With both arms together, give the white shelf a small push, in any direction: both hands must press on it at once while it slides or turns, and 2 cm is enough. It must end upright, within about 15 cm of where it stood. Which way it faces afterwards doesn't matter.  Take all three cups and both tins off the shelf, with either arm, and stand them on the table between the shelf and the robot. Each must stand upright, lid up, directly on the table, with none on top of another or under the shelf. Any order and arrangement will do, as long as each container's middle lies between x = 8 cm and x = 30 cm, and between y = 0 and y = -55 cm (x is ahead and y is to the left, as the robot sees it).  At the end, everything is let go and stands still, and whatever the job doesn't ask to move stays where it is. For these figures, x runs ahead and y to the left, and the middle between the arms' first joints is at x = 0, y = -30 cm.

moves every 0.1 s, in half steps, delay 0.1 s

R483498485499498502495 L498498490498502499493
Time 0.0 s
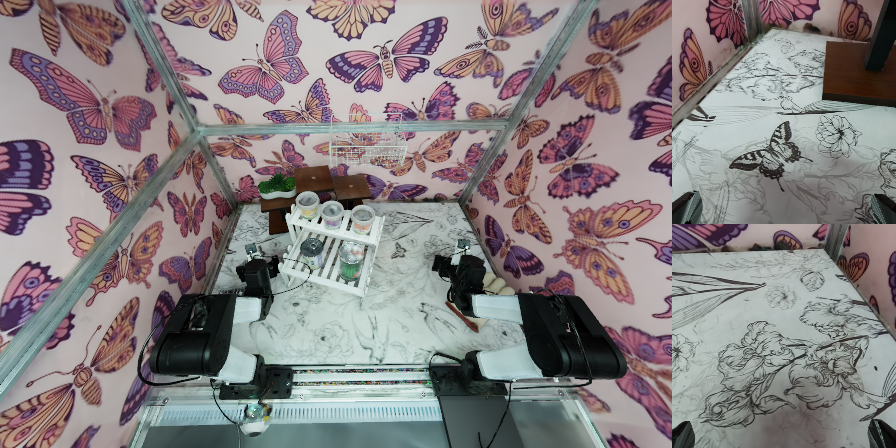C551 R608678358526542587597490476093 L426677357465535587593501537092

R465494472499494502495 L496496480496506498493
R445490453498492504489 L497494470495510497484
R437482447500492504491 L493490463493512496487
R441484447497496505495 L493492463493514496493
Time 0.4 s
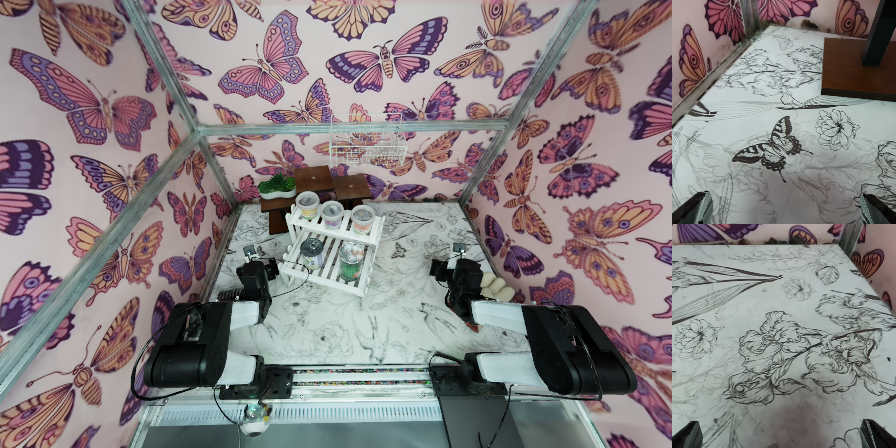C551 R601678353521543588598490482082 L426676354467536587593500536077

R446492442495498506491 L498498459488518497484
R448498439493500505491 L501504453486520497484
R449504435491500505495 L504504451484522497491
R449504435489500504490 L509506449484524497486
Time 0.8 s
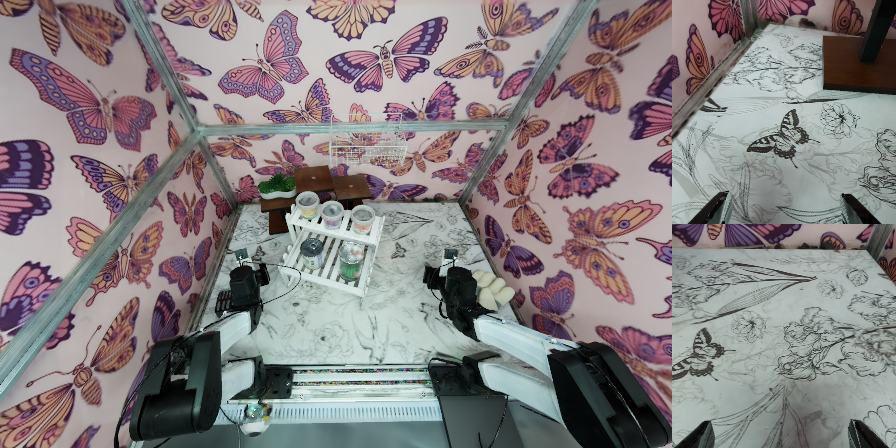C551 R588674345512543590599492490071 L423673348472538588595499531059

R454504435489502504491 L514510449482526496486
R455506433489502504495 L518514449481526497492
R458506435490504502491 L524514452481526497487
R459502438490506502491 L527514453481526497487
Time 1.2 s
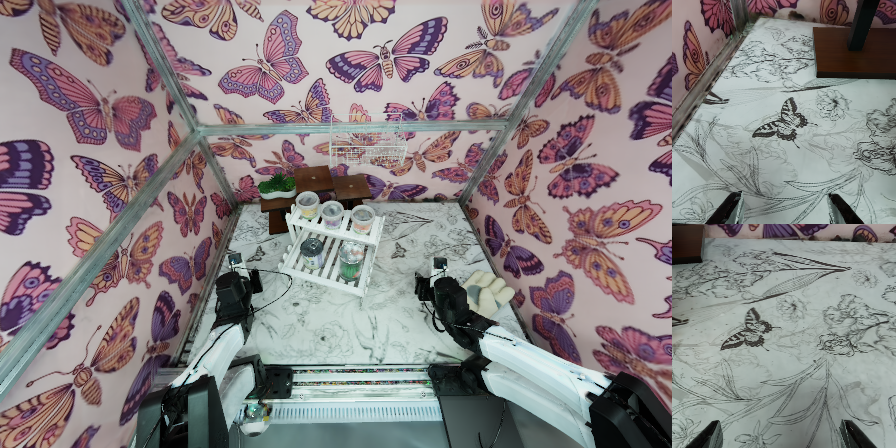C551 R577673337505545589600494497062 L423671342479541589597498524046

R460496440493506501495 L527514453482526496492
R458484446496508505490 L531512455484526497489
R458476448497508505490 L534506459486526497489
R459476451497508505495 L536500462487528498494
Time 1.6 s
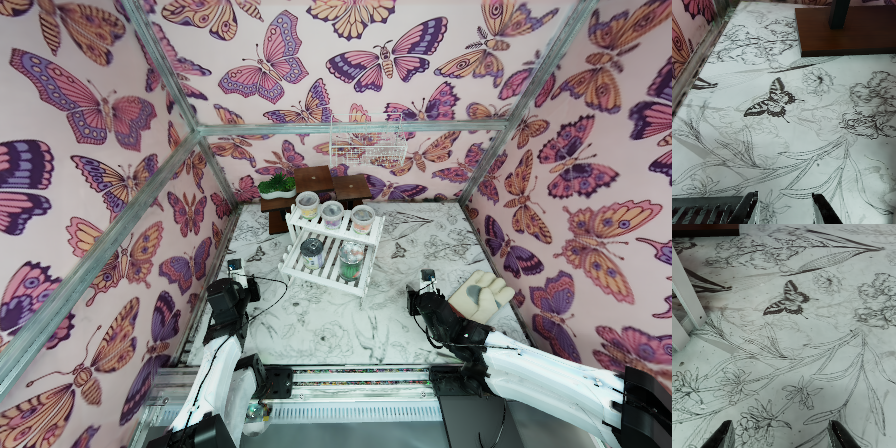C551 R566674326498550586600494505049 L426671335488547588599498515029

R459478451498508504491 L539496466488526497490
R460482449499508502491 L539490470490526497490
R458480450501508503495 L542480474494526499494
R456476454500508504490 L545478477496526500494
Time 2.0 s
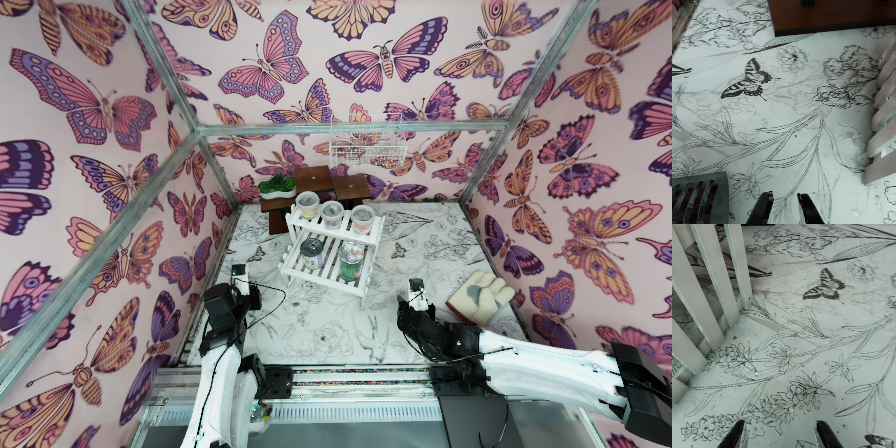C551 R553672315492554584599495512036 L432672329499552585600497503014

R455474456502508505490 L549478477497526501494
R454474457502506505495 L553478479497526501500
R450476462502504505490 L558476482498526499500
R447476467503504504490 L559474484498526499500
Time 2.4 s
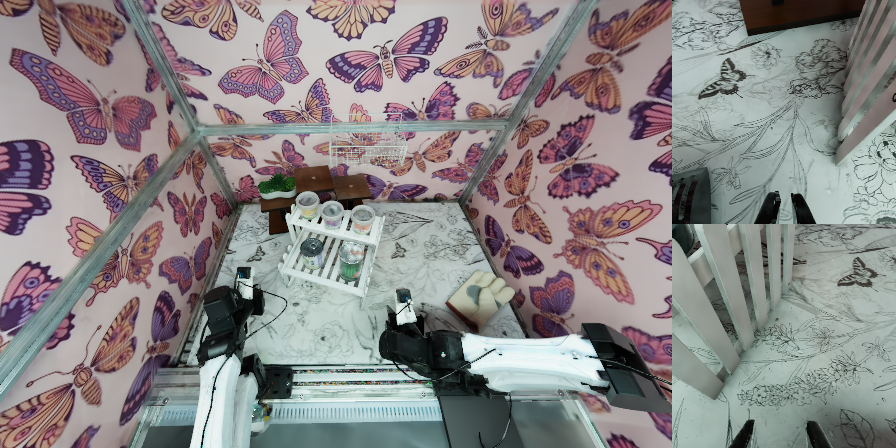C551 R543671307488556582599497516026 L437670326506553585600498494008

R442474469503502504494 L558474486500524500500
R439474479505500504491 L552474490502520501500
R444474488505500503491 L542476492502514501500
R453476497506500501500 L527476495503508499500
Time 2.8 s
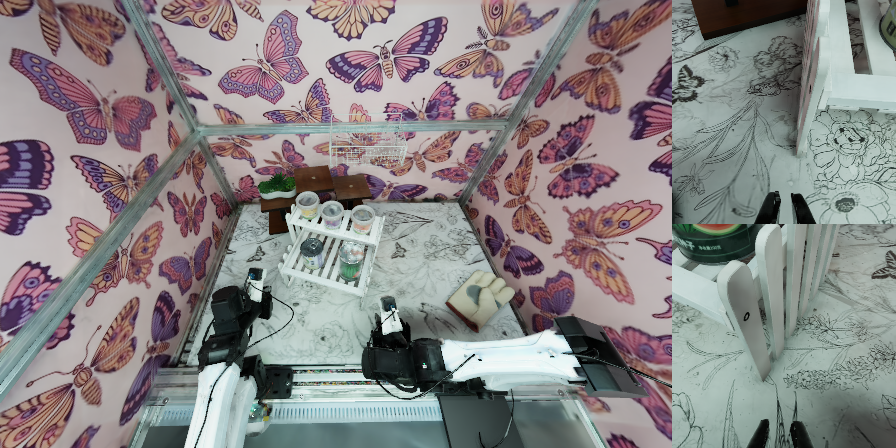C551 R532669300484558580598499520011 L447668323518554582598498480008

R459478498506500501500 L519476498503504499500
R467480499506498501500 L513474500
R472482502506498501495 L513474502504502500492
R475482506506500501495 L508474502504500500492
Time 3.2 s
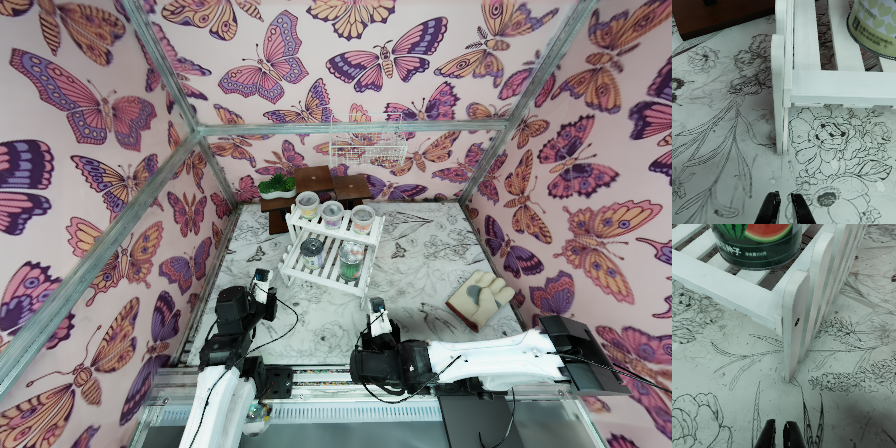C551 R524668299483558580598500522002 L452668322524555580596497474004

R474482507 L505474504
R474482507506498501500 L505474503504500500500
R476482508 L505474503507500499500
R477482506 L505474503507500499500
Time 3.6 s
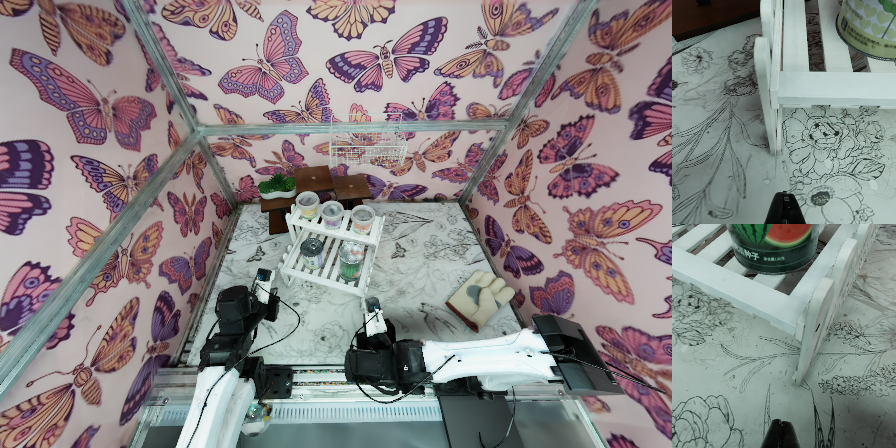C551 R521668299482558580597500522000 L454668322524555580596497473000

R477484506 L507474504507500499500
R484484505 L505478504
R490486506 L500478504
R495486506 L497478505
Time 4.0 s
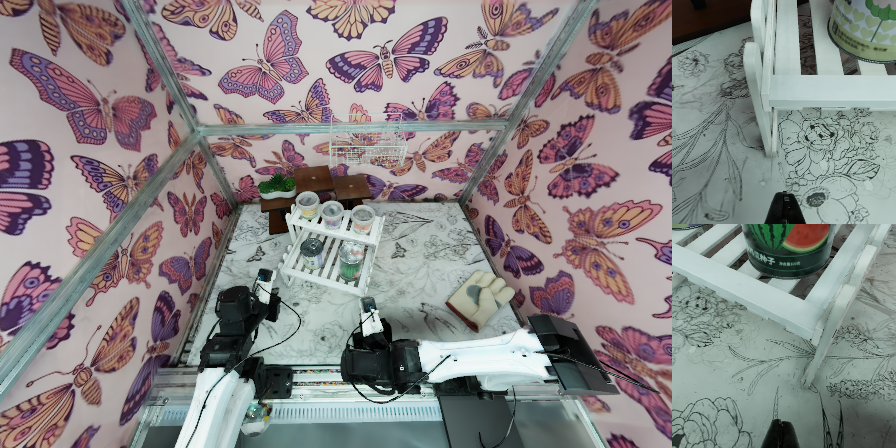C551 R518667299481557580597500524000 L455668321525555580596497471000

R495486506 L497478505
R495486506 L497478505
R495486506 L498480504
R495488506 L498484504
R499492506 L499494502
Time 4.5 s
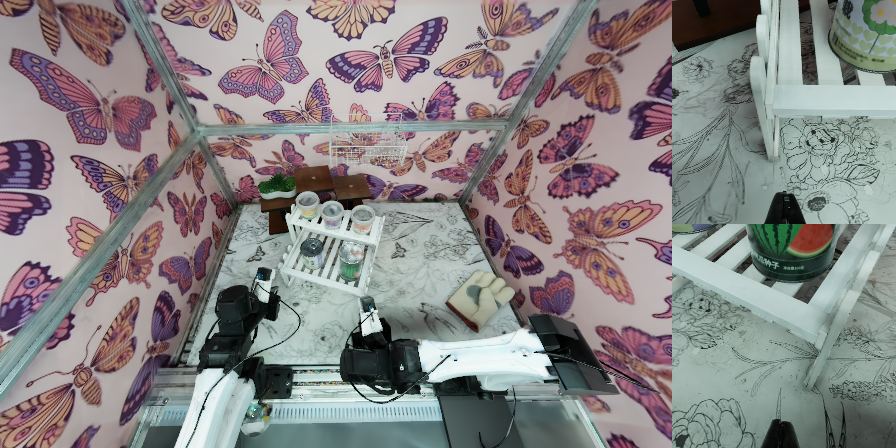C551 R517666299480557580597500524000 L455665322525553581596498472000

R502496505
R505498504
R503498504
hold
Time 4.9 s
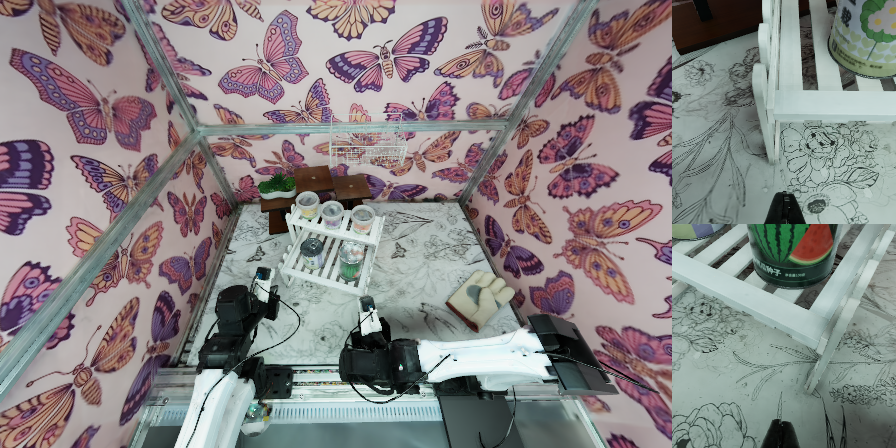C551 R517666299480556581597500524000 L455665322525552582596498472000

hold
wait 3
R498506523 L513508520
R492512547 L526516542
R488512561 L533514556
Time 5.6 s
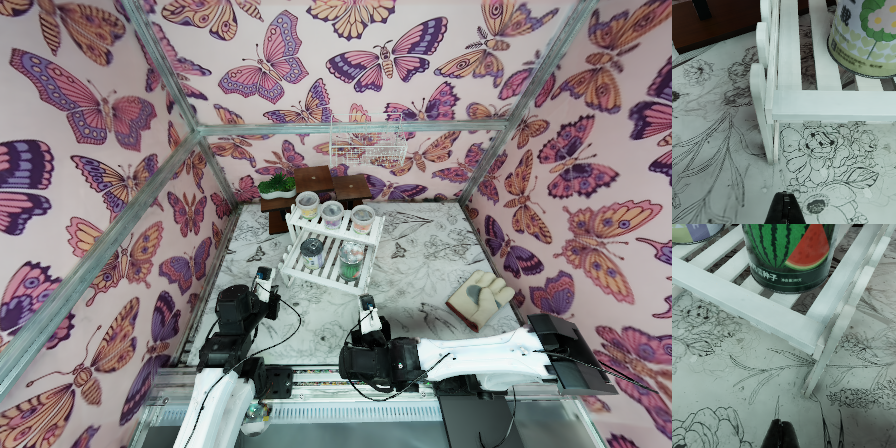C551 R518665302482555582598499522000 L456666323526554580596497471000

R483516556496494500500 L526502564504494500500
R486516538496490500500 L513488560511492501500
R490516524495490502500 L507476555514492498500
R496516518495490502500 L503468553516492499500
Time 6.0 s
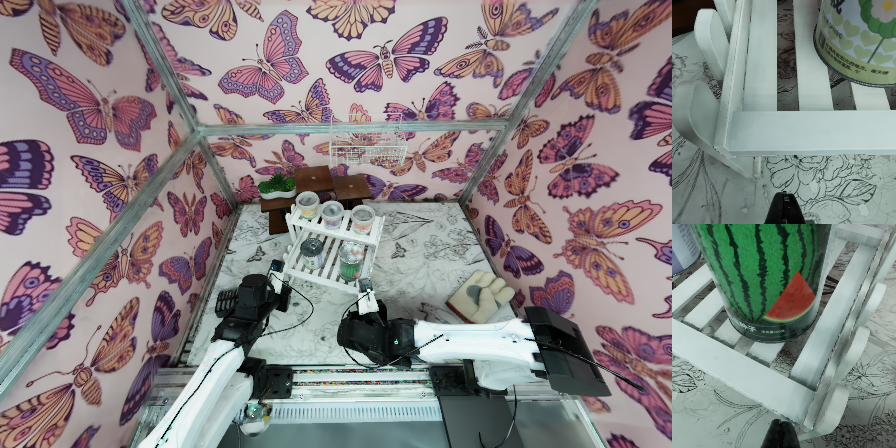C551 R517665312485554583598498519000 L461671329526559576595496470000

R499516520495492502500 L507468550514496498500
R506514528495494502500 L509470549513498497500
R512514530495494502500 L508476546513498497500
R515516529493494501500 L509478545510498498500
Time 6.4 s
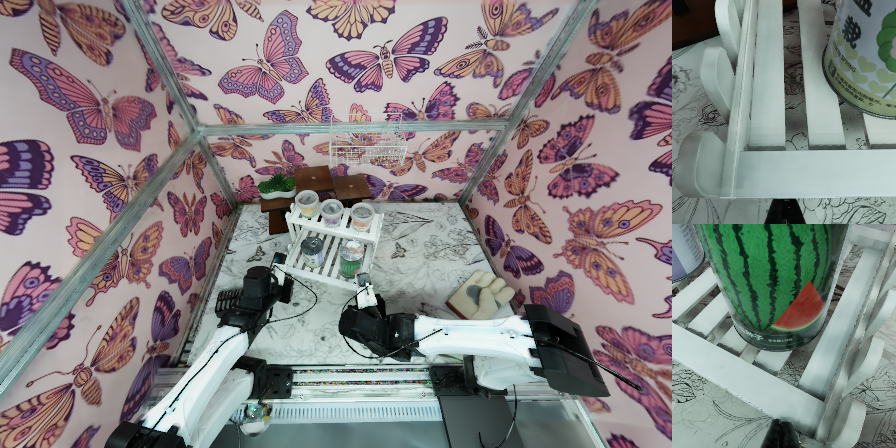C551 R517665317483554583598499521000 L462670335525558577596497472000

R514516527493494501500 L510478543512498499500
R514516527494494499500 L507474539512498499500
R515518525494494499500 L506472534513498497500
R515518525494494499500 L505472531513498497500
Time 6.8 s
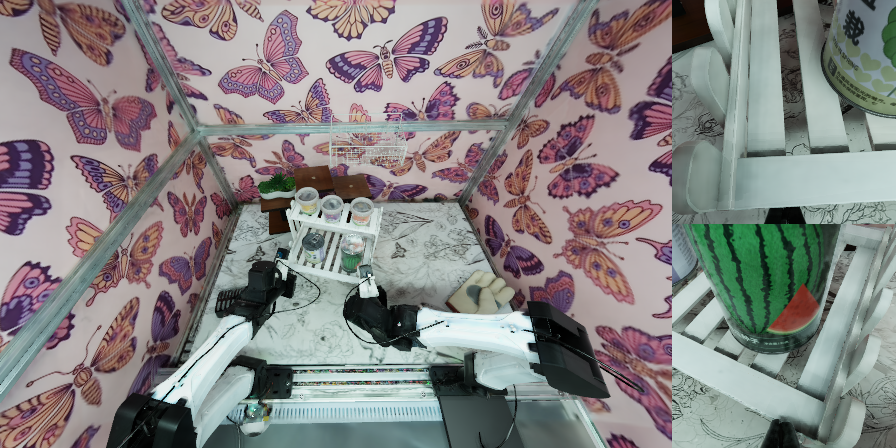C551 R518665322483554583598499521000 L463671339524559577596497472000

R515518525493494501500 L506474529513500497500
R515520525493494501500 L506476528512500499500
R513520524493494501500 L507478526512500499500
R512520521494494499500 L506480525510500498500
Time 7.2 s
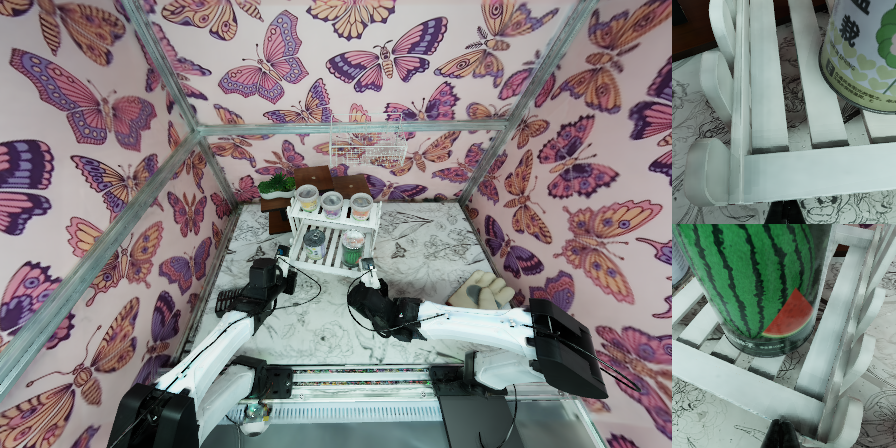C551 R520665328483554583598499520000 L463670342524558578596497472000

R511522519494492499500 L505480522510500498500
R509522513494492499500 L503480521509500500500
R506524505494494499500 L503482517507500499500
R505524503494494499500 L503482517507500499500
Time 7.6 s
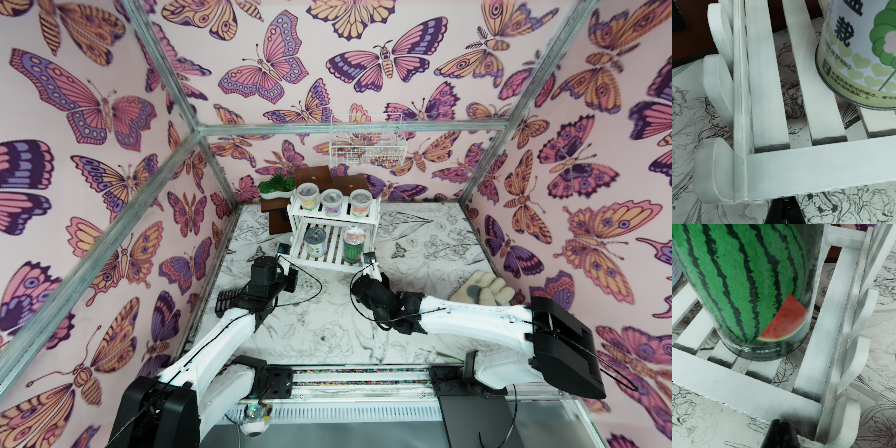C551 R522664332483554583598499521000 L464670343525557578596497472000

R506524505493494501500 L503484517507500499500
R506524510493494501500 L505484518507500499500
R508526511493494501500 L505484518507500499500
R505526503494494499500 L504484515507500499500
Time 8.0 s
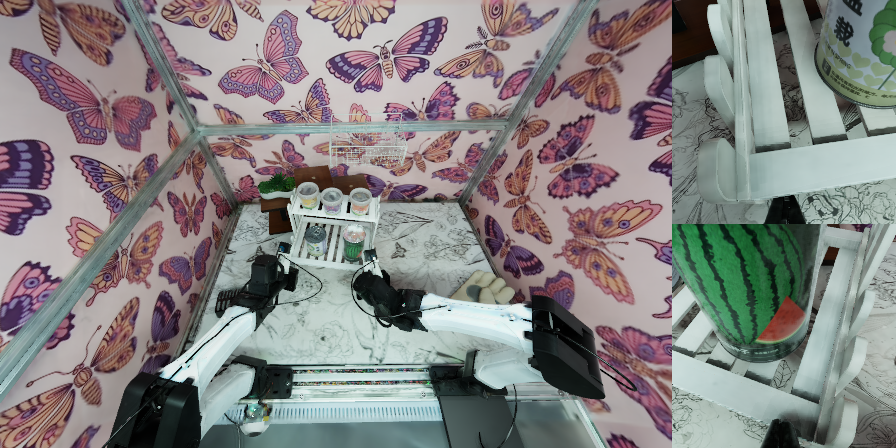C551 R522664334483554583598499521000 L464670344525557578596497472000

R504528497494494499500 L502484514507498499500
R502528492494494499500 L501486512507498499500
R502528492493494501500 L501486512507500499500
R502528492491494500500 L501486512507500499500
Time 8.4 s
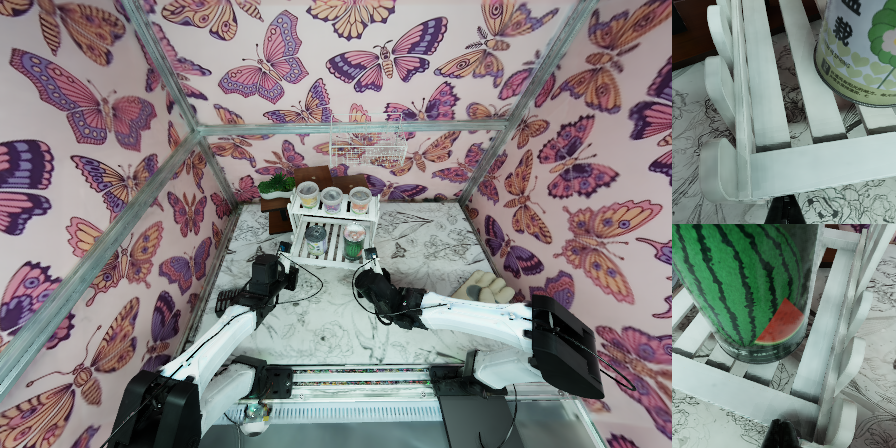C551 R523664335483553583598499521000 L464670344524557578596497472000

R502528492491496500500 L501486512507500499500
R501522494494496499500 L502486510507500499500
R503518495 L500486509507500499500
R502512496 L501486507
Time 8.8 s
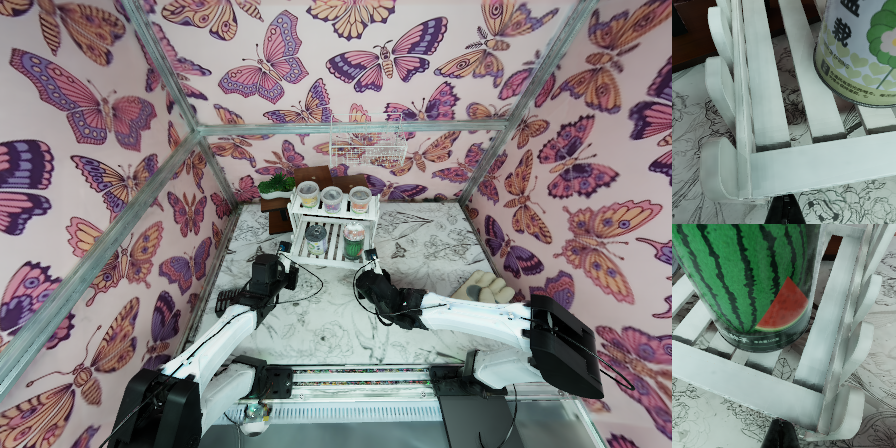C551 R523667334482556581597499523000 L464669345524556579596497472000

R494494499 L501488507
R489484499 L501488507
R491484500 L501488507
R491484500 L502490505
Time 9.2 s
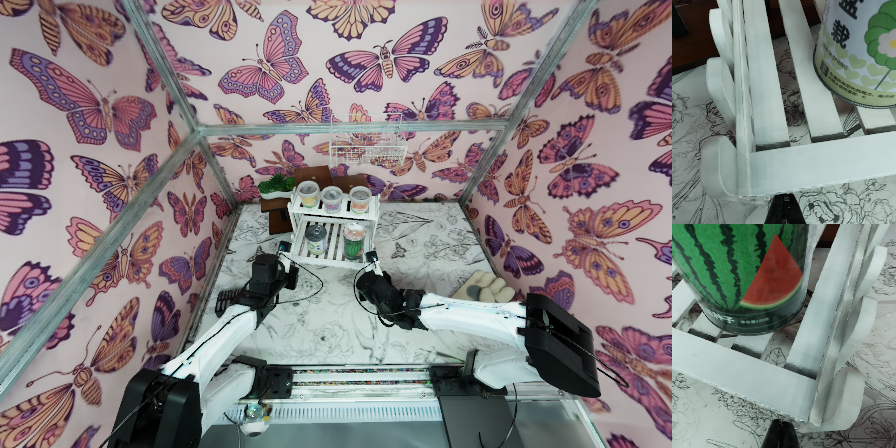C551 R524669334482558580597498523000 L464669345524556579596497472000

R492484503 L501494503
R494484504
R494484504 L499502497
R494484504 L500504496
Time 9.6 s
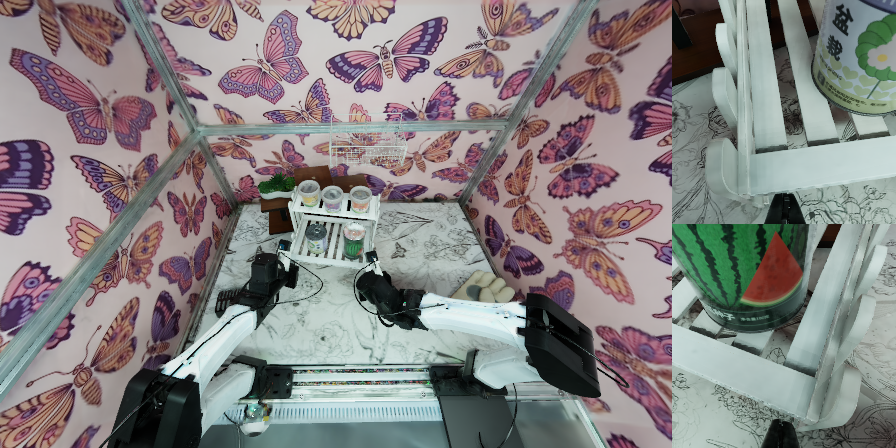C551 R524669334482558580597498523000 L465667346525553581596497472000

R495486502 L500504496
R497490501 L499504497
R500492500 L499504497
R500494500 L500504496
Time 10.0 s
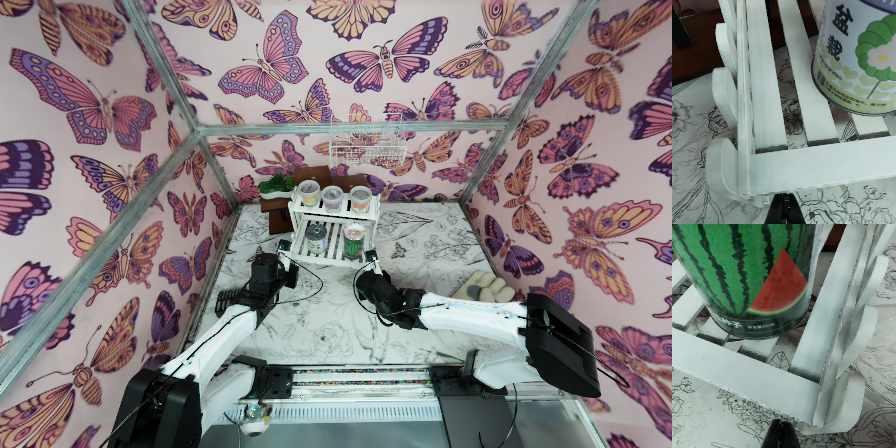C551 R523668334481557580597499523000 L465667346525553581596497472000

R502496501 L500504496
L499504497
L499504497
L499504497
R500484482500500500514 L498486477497500501514
R496468462500498500509 L494470457497502501509
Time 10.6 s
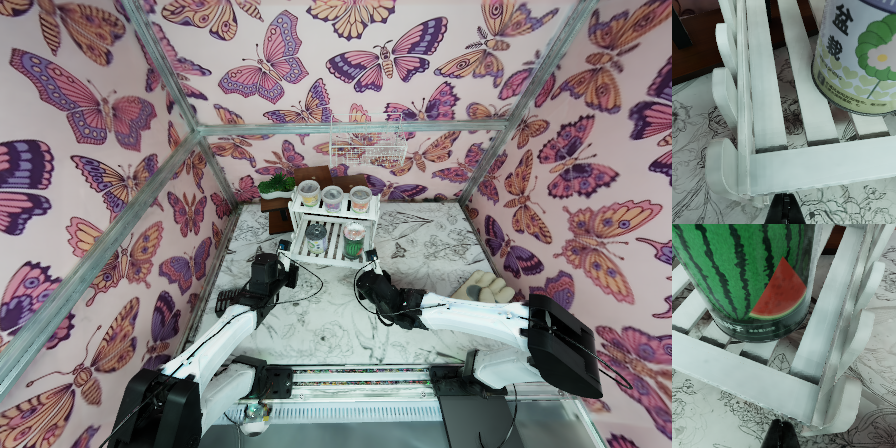C551 R523667334481556581597500523001 L465667346525553581596497472001

R500426460498488499526 L492432449497512501527
R509398469495480497518 L489416446492522503519
R519380489494470495535 L492410454485532504537
R521382497490460488525 L495414455480540504526
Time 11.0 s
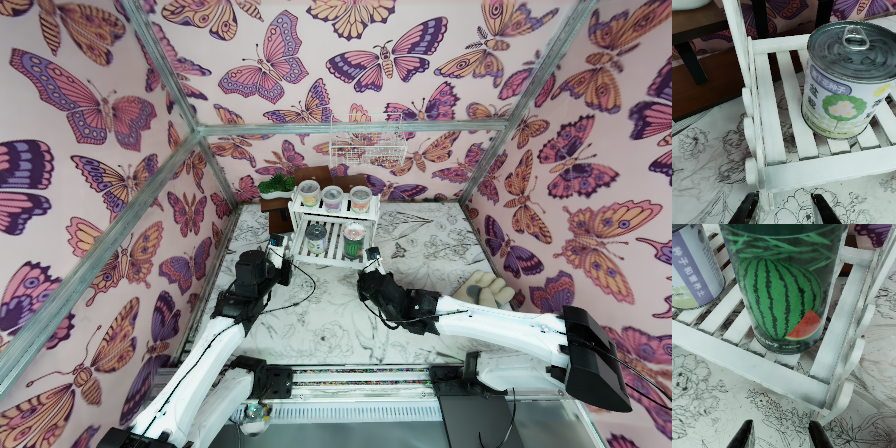C551 R521651330473552581595504530033 L463647343528544585595499469034

R522400513487452480532 L506426474476550504534
R517414520485444477520 L515432492474556503520
R515432537485438477521 L523444525475560501521
R512442548485434477511 L528458547476560499511
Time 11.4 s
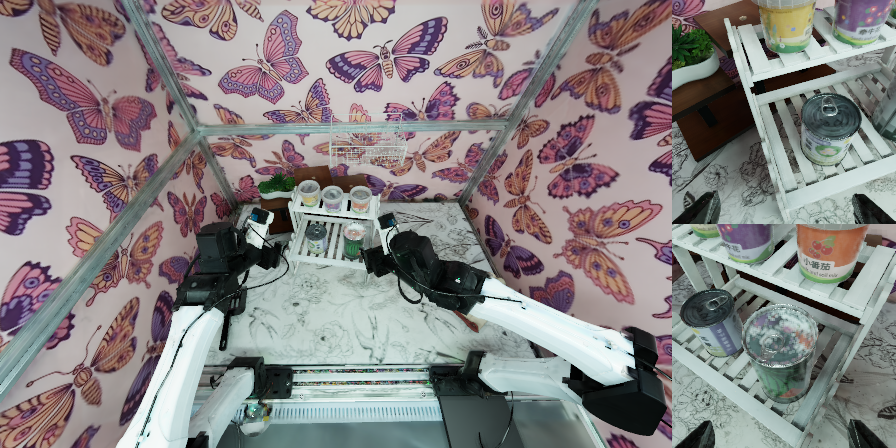C551 R525628335462549578591504542071 L460625343539542582590504456072

R504472551482436478510 L530480553477554498508
R493500546481440480500 L528492547481546497500
R490514538479444483500 L526492542485540495500
R487524518479454488500 L521506526485530495500
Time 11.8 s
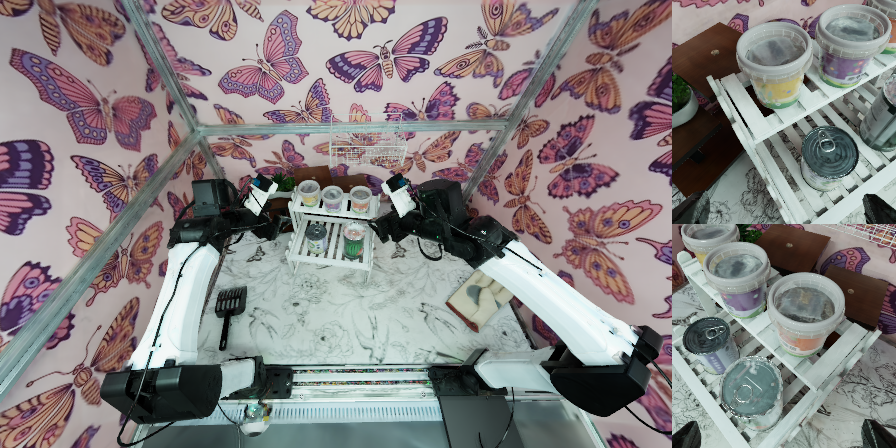C551 R530611350448552568579497562086 L463613358557548567575503434084

R490514524482458491500 L515512532483526494500
R494514526483462494500 L515516532483524494500
R498510535485466495500 L514510540483522494500
R500518531484470497500 L510518534483520494500
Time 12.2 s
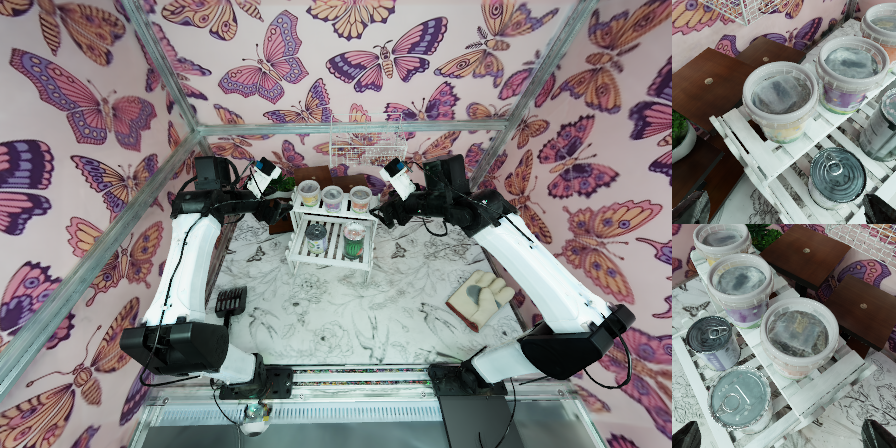C551 R531607357441555559568496573086 L465608366563547561568504427084

R496526518482472496500 L510524520481518493500
R495526511482474496500 L509526513481516493500
R495528506481478497500 L509528509481514493500
R496530505483482498500 L507528508481512493500
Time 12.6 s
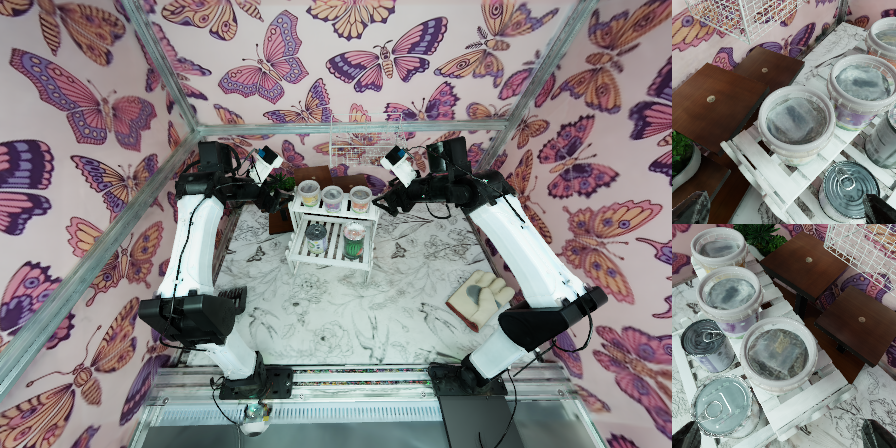C551 R532604363437556553562494579086 L466606372567547557563504422084

R496532505483484498500 L506532505481510493500
R496532507483486498500 L506532505481510493500
R497530510483486498500 L506534505481510493500
R497532510482486500500 L507532508481510493500
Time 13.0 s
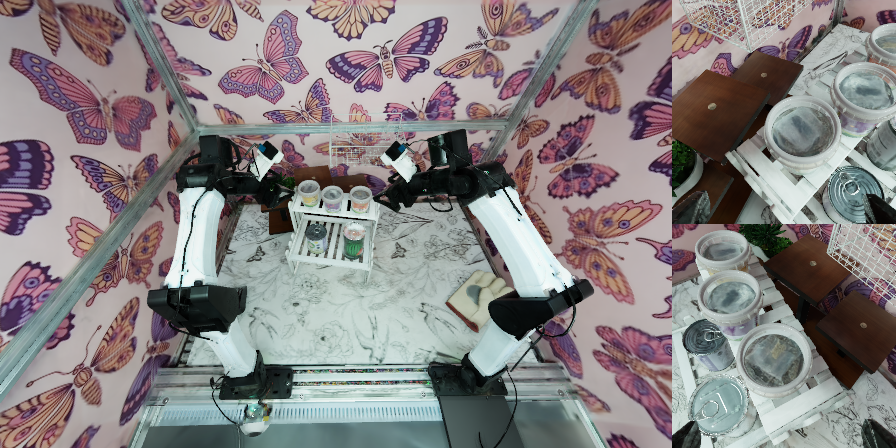C551 R532603365435557551558494581086 L466604375569547555561505421084

R497536505482488500500 L505536503481508493500
R496540498480490499500 L505538498481508493500
R494540495482492500500 L505540494481506493500
R493536496484492501500 L504538495481506493500
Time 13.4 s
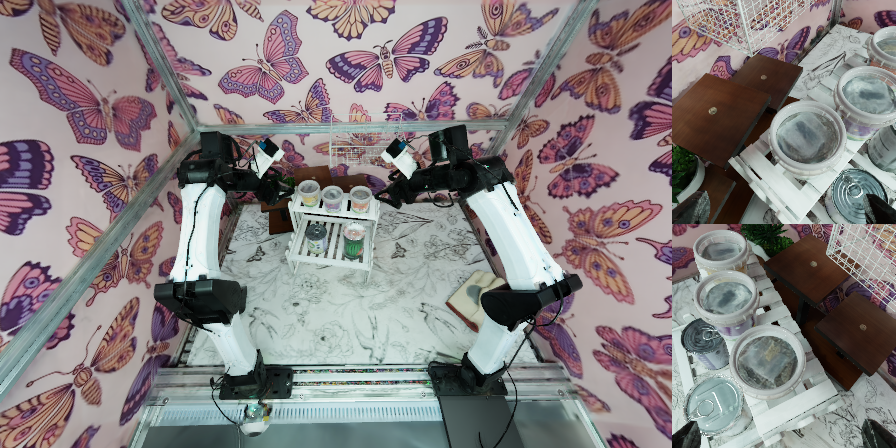C551 R533603366434558549556494583086 L467604376570547554559504420084

R493536496484492501500 L504538495481506493500
R493536496484494501500 L504538495481506493500
R494532499484494501500 L502534496485504495500
R497524501488496501500 L500522496488502497500
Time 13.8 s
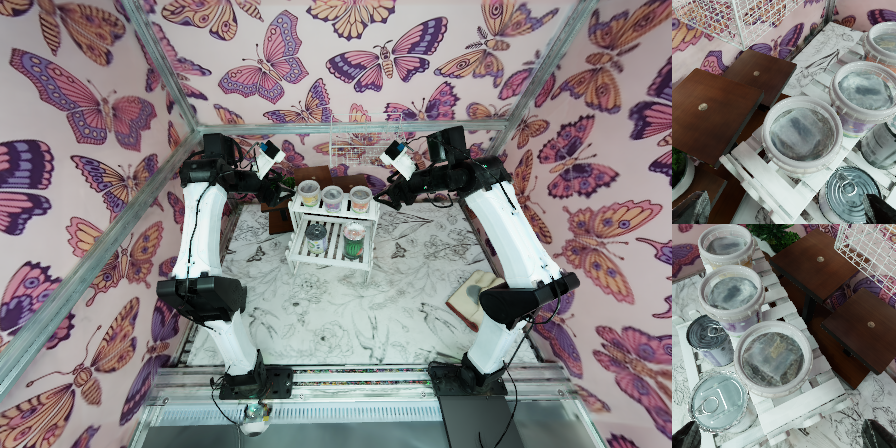C551 R532605366433559545554497584086 L467606376571549550558500418084

R500512500493498501500 L500510496
L501506498
R499492497 L499504502
R499492497
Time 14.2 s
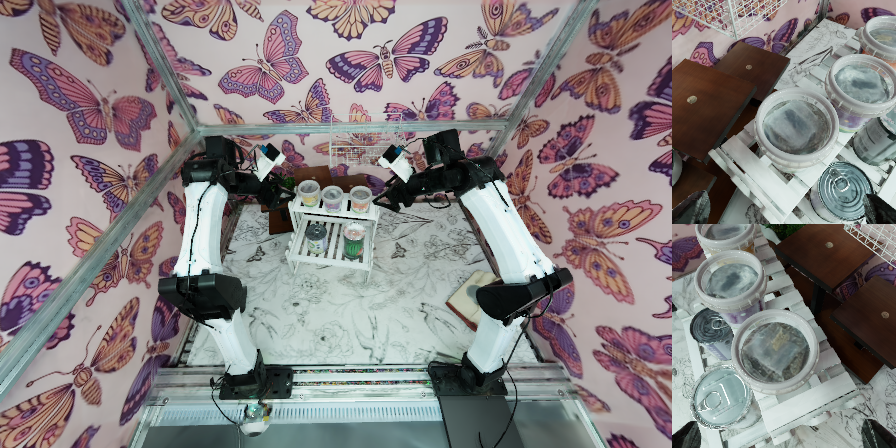C551 R532608366433561541553502585086 L467608375572550548557496418084

R500492500
R501492498 L499494502
R501492498 L500494500
R500494500 L500494500
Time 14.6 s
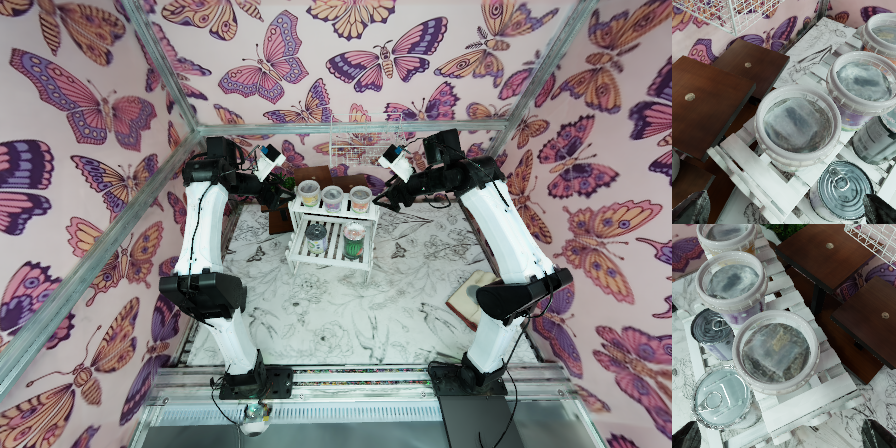C551 R532608366432561541553502585086 L467609375573550547557495418084

R500494500
R500494500
R501496498
hold
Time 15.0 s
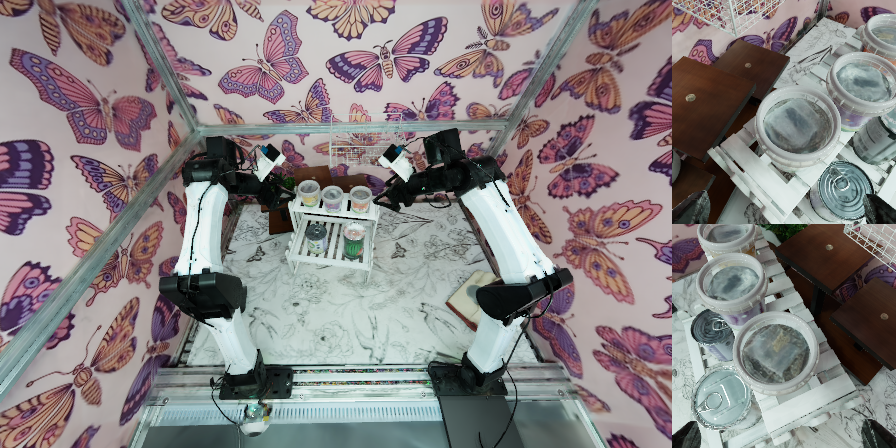C551 R532607366432561541553501585086 L467609375573550548557495418084

hold
R479514503 L525508503
R456528508 L550518507502502501500
R444542519 L560530518
R442542527 L565524523
R454536535504504502500 L549514528508496502500
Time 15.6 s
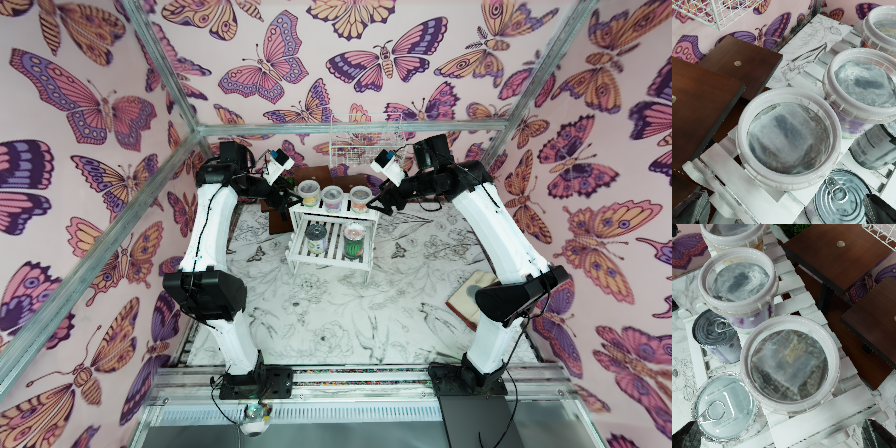C551 R528611365432562540551502586086 L472614376574551545555493417084

R471532537502506501500 L525504521508494502500
R473542536498506499500 L520500519508494502500
R474548534496506498500 L519498516506494501500
R472550531495506497500 L522504513
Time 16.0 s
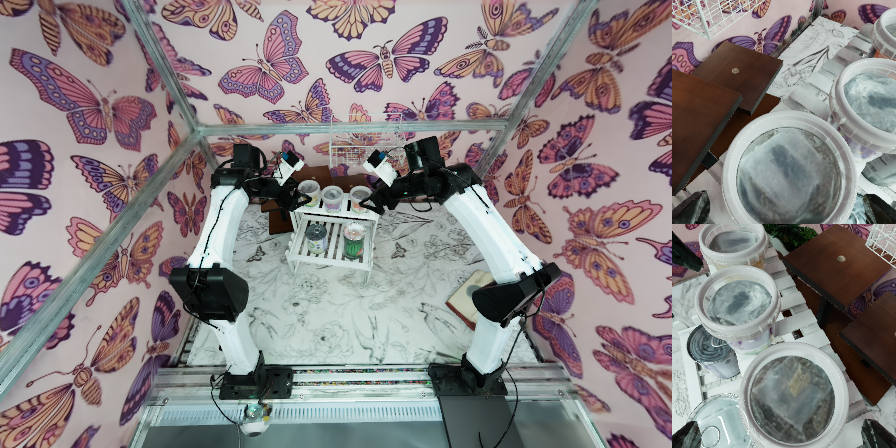C551 R522612368431559542551499586086 L478617380574549546555495417084

R473548527495504497500 L523506511
R476546526495504497500 L520510510
R479542525495504497500 L517512511
R480540523494504499500 L517516511
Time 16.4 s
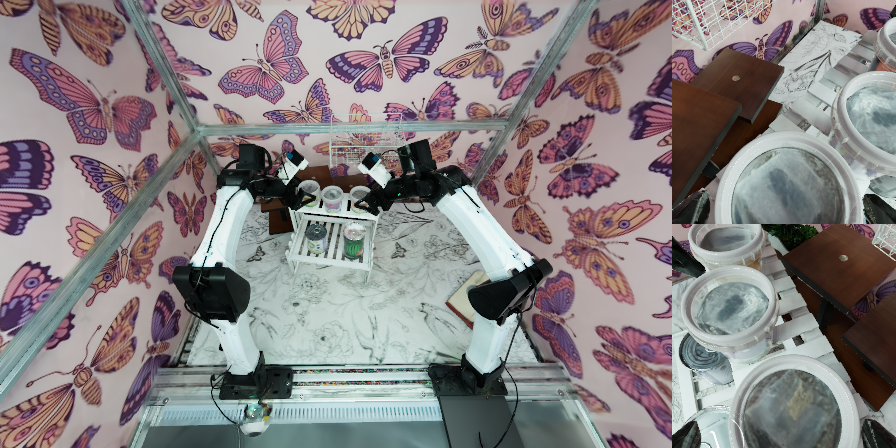C551 R519615370431559542551499586086 L481617382574548547555496417084

R478540523494504499500 L517514511
R482536523496504500500 L515516510
R486530520496504498500 L512518508
R489528517496504498500 L508518506
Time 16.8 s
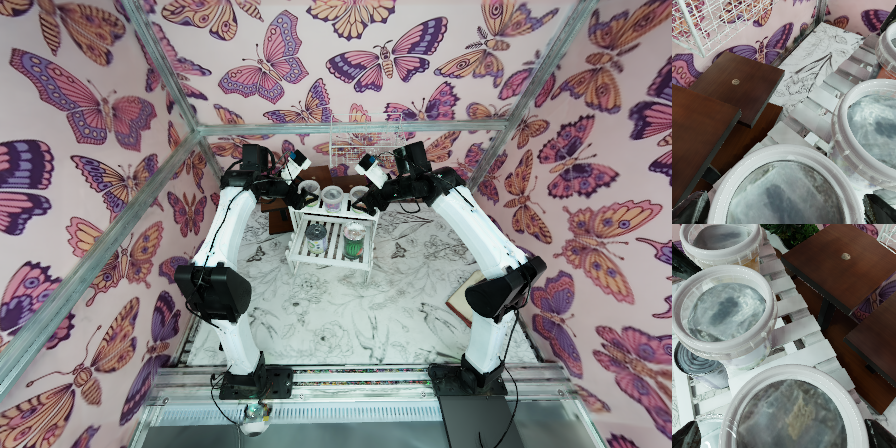C551 R518617371431559542551499586086 L483617383574548547555497417084

R490530515495504497500 L506518505
R490530515495504497500 L505516504
R491528513495504497500 L505516503
R492524512 L505514503
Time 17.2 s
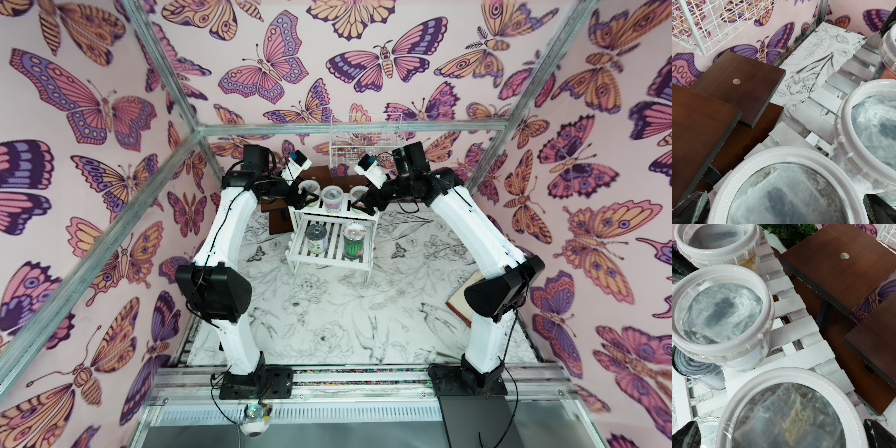C551 R517618372432560542552499585086 L483618383574548548556497417084

R495512506 L504508502
hold
R499496502
hold
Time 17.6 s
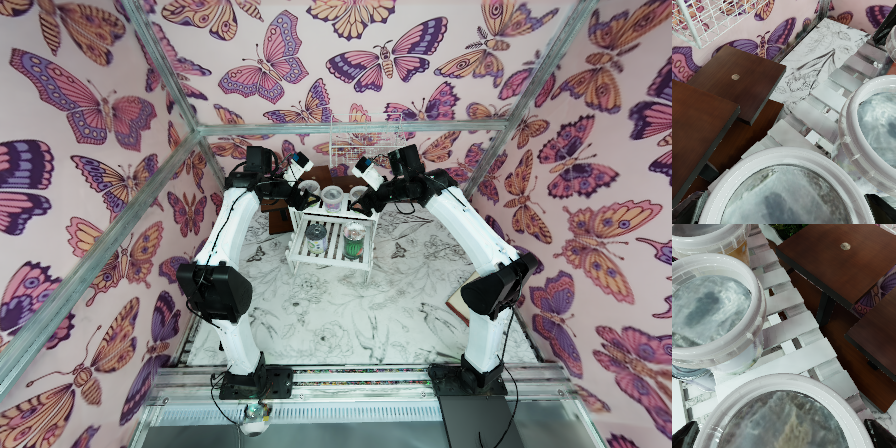C551 R516621373433561542553500585086 L484620383573549548557496418084

hold
hold
R501498498502500501469 L500498500500502500470
R501498498502500501469 L500498500500502500470
R501498498500500500483 L500498500500500500483
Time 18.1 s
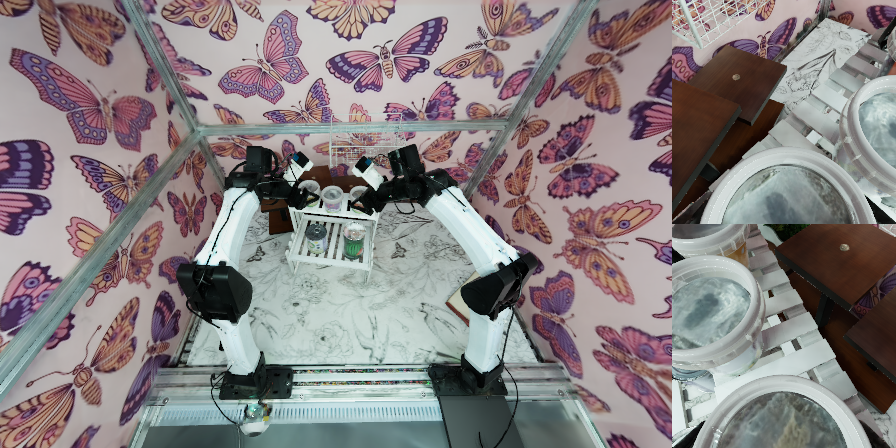C551 R516621374433561542553500585071 L484620383573549548557496418070

R502500496500500500487 L500498500500500500486
R502500496500500500487 L500498500500500500486
R502500496500500500487 L500500500500500500486
R502484492 L500484496
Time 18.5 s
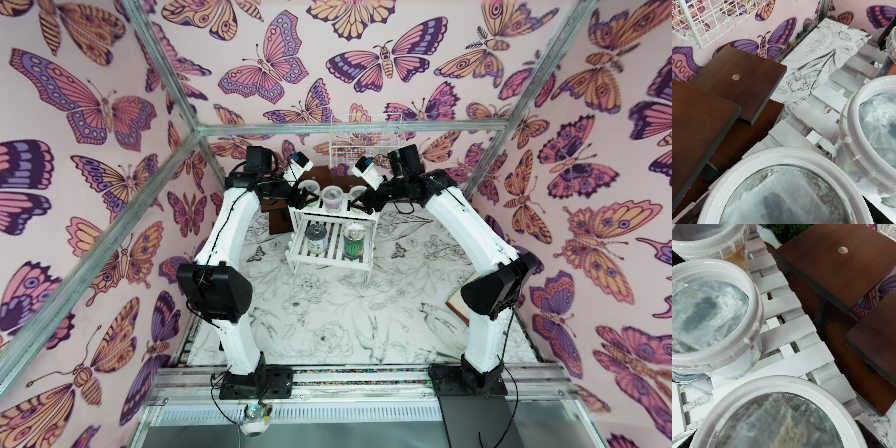C551 R516621374433560543553500585069 L484620383573549548557496418069

R502470487 L499468493
R502450479 L498450486
R498434477 L497440479
R498460481 L497462479
